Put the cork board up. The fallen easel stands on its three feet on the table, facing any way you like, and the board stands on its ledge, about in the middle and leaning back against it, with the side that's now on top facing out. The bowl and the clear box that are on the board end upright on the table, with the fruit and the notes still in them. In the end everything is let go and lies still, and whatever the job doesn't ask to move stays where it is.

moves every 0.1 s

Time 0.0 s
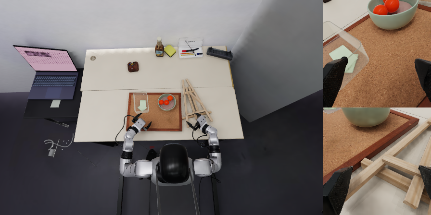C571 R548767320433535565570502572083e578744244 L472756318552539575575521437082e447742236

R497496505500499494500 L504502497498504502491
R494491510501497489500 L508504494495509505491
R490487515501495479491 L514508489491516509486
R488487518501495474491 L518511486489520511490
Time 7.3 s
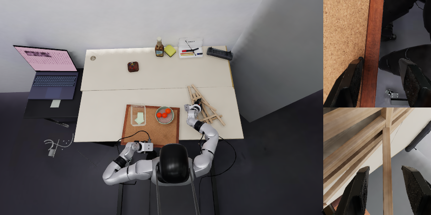C571 R569762349545556569474434571041e567721282 L481775269557582504502504400042e434719228

R507503507503506494500 L500503492496500500500
R504501503501502496500 L500503492496500500500
R506499500 L500502492496500500500
L500503492496500500500
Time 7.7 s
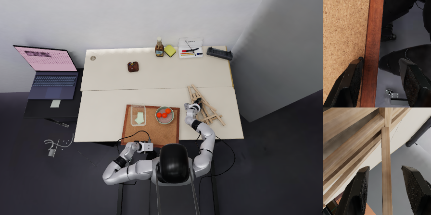C571 R570763350550553569474434570041e563722283 L481775269557582504501504400042e434719228

L500503492496500500500
L500503493496500499500
L500503493496500499500
L499503493496500500500
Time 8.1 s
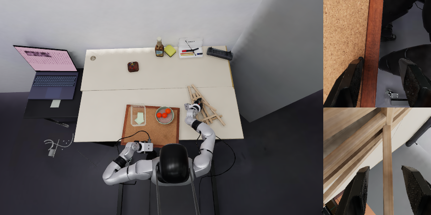C571 R571763350550553569473434570041e564722283 L481775269557582504501504400042e434719228

L500503493496500500500
L500503493496500500500
L500503493496500500500
L500503493497500500500
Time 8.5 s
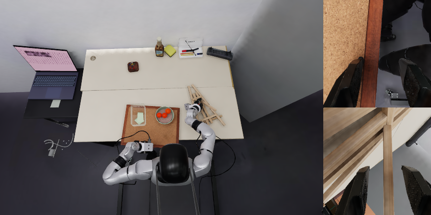C571 R571763350550553569473434570041e564722283 L481775269557582504501504400042e434719228

L500503493497500500500
R501501504501501500500 L500503492497499500500
R502503507 L499503491496499500500
R503503506501502501460 L499503489496500500500
R501504502499502502460 L499503489497500500500
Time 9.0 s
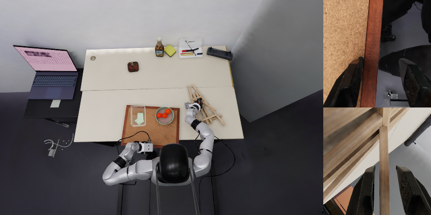C571 R571763352551552569473434570018e562723283 L481775268557582504501504400042e434719227

R500503500499501501475 L499503489497500500500
R499502500499501501492 L499503490497500501500
R499496499499501501492 L498503492497500501500
R499490499499501501492 L498503493497500501500
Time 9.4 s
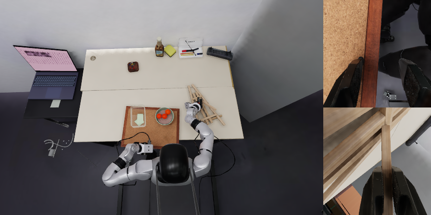C571 R572763351551553568474434571010e562723284 L481775267558581503501503400042e434718226

R498485499 L498503494
R499481501 L498503495497500501500
R499485502 L498503495497500501500
R500490502 L498503495497500501500
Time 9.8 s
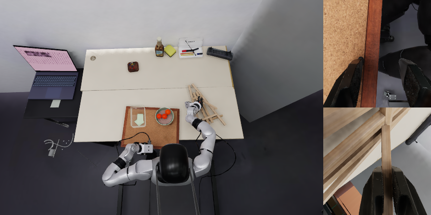C571 R571759351551554567475435572010e563720284 L481775267558581503501503400042e434718226

R500495501 L498503495
R500495502 L498503495
R501494502 L498503495
R501494502 L498503495
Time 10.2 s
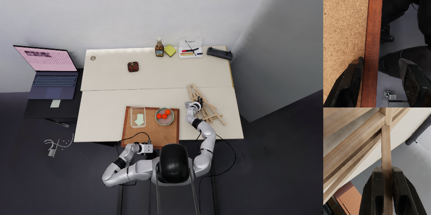C571 R571759351551554567474435572010e564719284 L481775267558581503501503400042e434718226

R501495502 L498503495
R501497501 L498503495
L498503495
L498503495
L498503495
L498503495
L498503495
R500493501505499502492 L498498496
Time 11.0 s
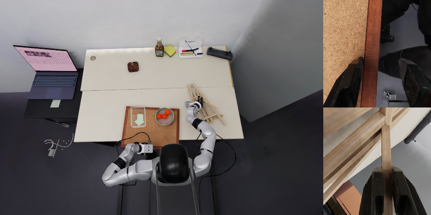C571 R571757351551553568474434571010e564719284 L481775266558581503501503400042e434718226

R500487502509498504492 L498494496
R501478501516496507492 L499488497
R500474499519495510492 L501483502
R499469497521494511492 L503481506
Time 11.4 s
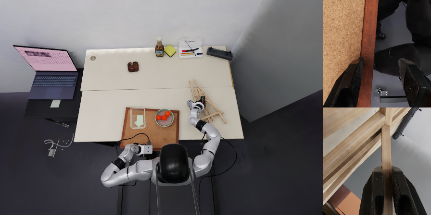C571 R573750352545543579477421556010e571719281 L480773262556583496501495400042e433715225

R497464498523493512492 L503482510505499499500
R500462497524494512492 L503487510505499499500
R499461496524494512492 L502492509504499499500
R500461494524495512492 L502495508504499499500
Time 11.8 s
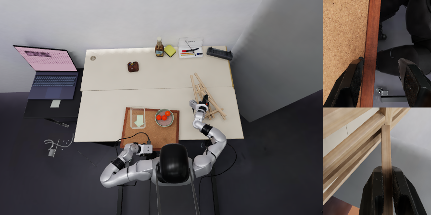C571 R574738351535526590485406532010e578720275 L480770263556583497501495400042e433714225

R503460492525495512492 L502496507504499499500
R503463490525496512492 L502497508504499499500
R502463490525496513492 L502497508504500499500e499495504
R502466488524496514492 L502497506503500499500e499494504
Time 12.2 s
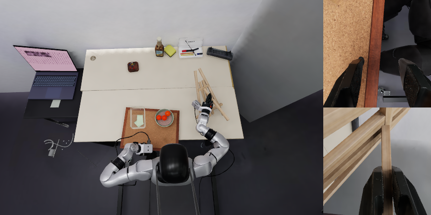C571 R576727348530504595498400505010e582725268 L480769265556583499501498400042e433713226

R503469487524496514492 L501499502
R503472486524496514492
R503475485525497515492
R504479483524497515492
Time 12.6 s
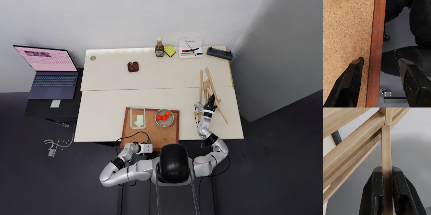C571 R578719343528483594514403478010e583731262 L481769265557582499501499400042e433712226

R504482482524498514492
R504488481524498514492
R504491480524498514492
R504497479524498514492
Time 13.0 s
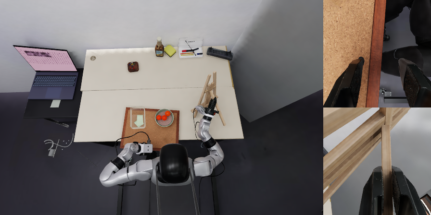C571 R579716337532463587529416453010e579739256 L481769265557582500501499400042e433712226

R506500478524499514492
R505505478524499514492 Le499494503
R504510478523499514492 Le499493503
R503516478523499514492
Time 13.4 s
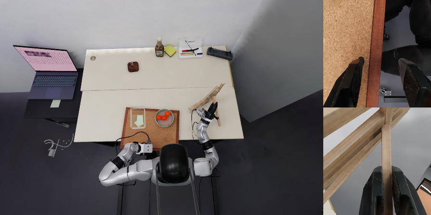C571 R580718331540445574540438433010e574745252 L481769265557582499501498400042e433711227

R503520478523499514492
R503522483519499513492
R503522487515499512492
R502518492509499509492
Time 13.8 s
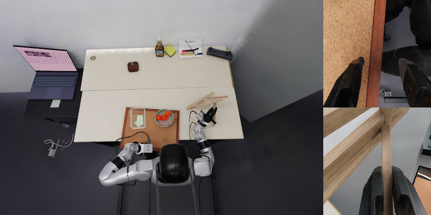C571 R581724326548437561545458421010e569748251 L481769265557582500501499400042e433711227

R500512495506498506492
R500507497503498504492
R499505498501498504492
R498504498501498504492
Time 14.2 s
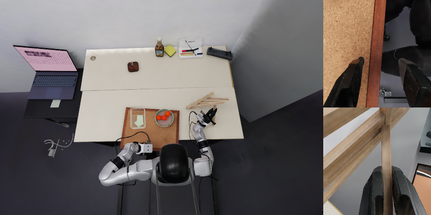C571 R582725325549435559546462420010e568748252 L481769265557582500501499400042e433711227

R498503498500498503492
R498503498500498503492
R498503498500498503492
R499503499
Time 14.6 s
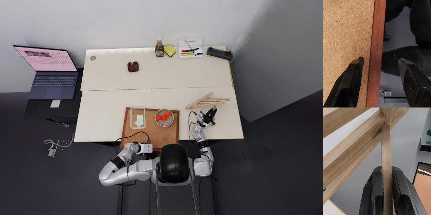C571 R582725325550436559547463420010e568749252 L481769265557582499501499400042e433711227

R499502499
hold
hold
hold
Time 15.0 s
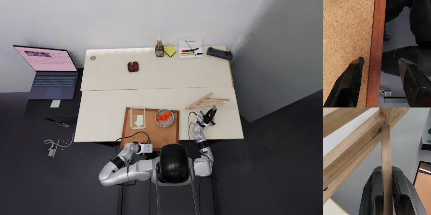C571 R581726324550437559548464420010e568749251 L481769265557582499501499400042e433711227

hold
R500505500
R500510499499499500492
R501514499
R501514499
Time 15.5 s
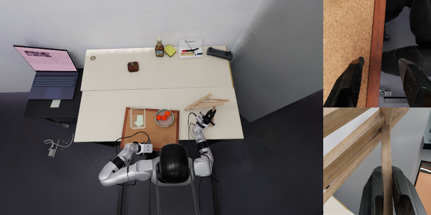C571 R581729324550437560549463421010e568749251 L481769265557582499501499400042e433711227

R500509500500500500540
R499504500500500500540
R499501501500500500532
R500501501499500499512
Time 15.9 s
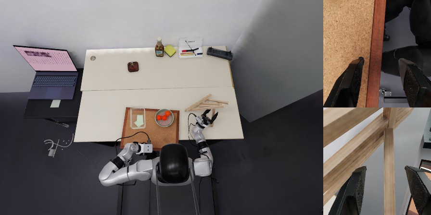C571 R581731324550438560550464421049e568749251 L481769265557582499501499400042e433711227

hold
hold
hold
hold
hold
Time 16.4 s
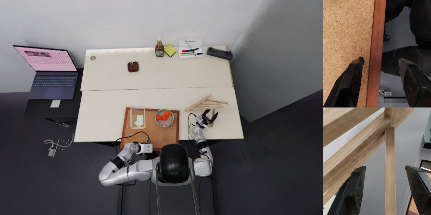C571 R581731324550438560550463421050e568749251 L481769265557582499501499400042e433711227

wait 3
R491499495 L494497510
R482499489 L488494520500501501500
R475499485 L479487535500502502500
R473499484 L472484542500502503500
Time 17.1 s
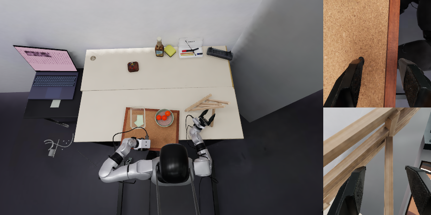C571 R576731321549438561549462422050e566750247 L476766274555583500499500400042e432711232

R475502486495491499500 L467480545501499503500
R477505487489482497500 L464480542501497504500
R476505491485476496500 L461479542503496504500
R474505494484475498500 L460479542504496505500
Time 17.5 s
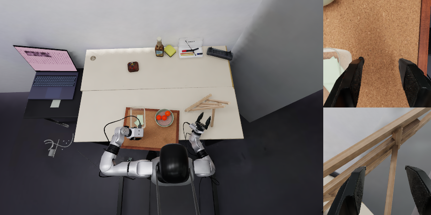C571 R568733317532445577561449439050e570749238 L464758290552585504500504400042e432711241

R472506497483475499500 L461487539504494505500
R471508498481476499500 L464494535504494506500
R469508499481476499495 L473503525501495505500
R469509500481476499495 L480508519500497504500e504502517
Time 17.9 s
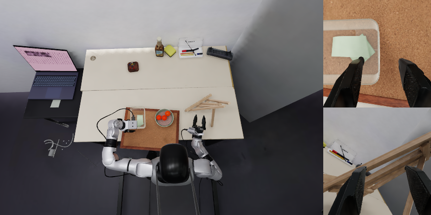C571 R557736316504463593571436472047e577744232 L454756301549587509505507400042e433714248

R468510500481476499495 L488506510499498503500e502496510
R468511500480476499500 L492503505
R467512499480477499500 L498499502
R468511498480477499500e511490505 L499496504
